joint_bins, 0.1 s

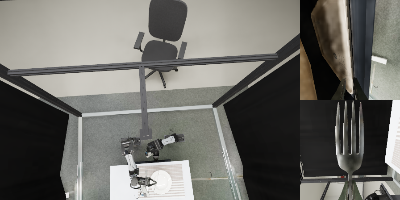R joints 9 96 53 42 -70 90, 369 -11 266, 18 98 -1, -2 -1 -100, 6. L joints -71 136 26 48 -49 37, 206 20 -102, 81 -4 -58, -58 7 -81, 14. Camera 144 -39 1758, -32 2 -95, 7 100 0

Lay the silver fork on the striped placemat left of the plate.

128 128 128 128 128 128 0 123 101 120 103 134 108 59
